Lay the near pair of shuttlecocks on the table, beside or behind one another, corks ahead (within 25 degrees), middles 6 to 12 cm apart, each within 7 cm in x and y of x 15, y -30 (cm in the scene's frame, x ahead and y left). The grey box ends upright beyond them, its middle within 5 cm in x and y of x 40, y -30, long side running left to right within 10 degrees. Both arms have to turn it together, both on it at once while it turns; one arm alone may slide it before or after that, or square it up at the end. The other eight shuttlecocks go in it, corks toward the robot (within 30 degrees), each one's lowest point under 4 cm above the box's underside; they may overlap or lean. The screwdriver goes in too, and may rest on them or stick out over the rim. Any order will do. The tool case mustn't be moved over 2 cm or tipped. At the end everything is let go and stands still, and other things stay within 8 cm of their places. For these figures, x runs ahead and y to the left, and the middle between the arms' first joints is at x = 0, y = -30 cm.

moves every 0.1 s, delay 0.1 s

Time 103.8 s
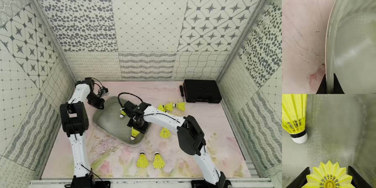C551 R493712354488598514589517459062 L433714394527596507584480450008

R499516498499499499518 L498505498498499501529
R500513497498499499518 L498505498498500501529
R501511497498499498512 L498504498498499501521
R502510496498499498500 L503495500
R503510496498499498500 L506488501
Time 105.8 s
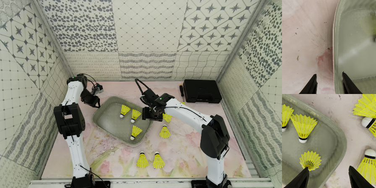C551 R515695366480595524598520505066 L426704391526596509585481450042

R527491518507475495490 L516477499504500495500
R532491521508472494486 L512478500504500496500
R536491524509470493491 L511478500505500497500
R536491524509469492489 L510478500505500497500
R534491522509468492493 L510478501505500497500
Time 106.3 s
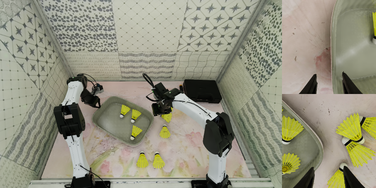C551 R528695375482595525594510532045 L427703391528596508584479450042

R533491522508468492500 L510479501505500497500
R533491523508468492500 L510479501505500498500
R533491525508468492500 L509479501505499498500
R533494526507468491500 L509479501505500498500
R521498517504475493500 L509479501505500498500
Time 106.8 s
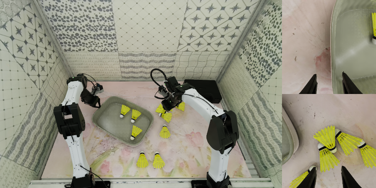C551 R543692385483594528579496561042 L427703391528596508584479450042

R522503516500475493500 L509480501505500498500
R524505516497474492500 L509479501505499498500
R519504513496478494500 L509479501505500498500
R526507514494479493500 L509479501505500498500
R525510509491479493500 L509480501505500498500
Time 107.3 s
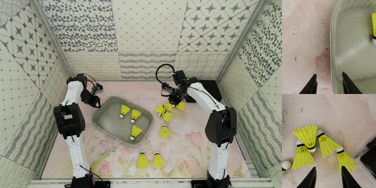C551 R552692394486596526562488578042 L427703391528596508584479450042

R521510509490480494500 L509480501505499498500
R518516504490483496500 L509480501505499498500
R513519498490485497500 L509480501505500498500
R508519496491487498500 L509479502505500498500
R506517497493489499500 L509479502505500498500
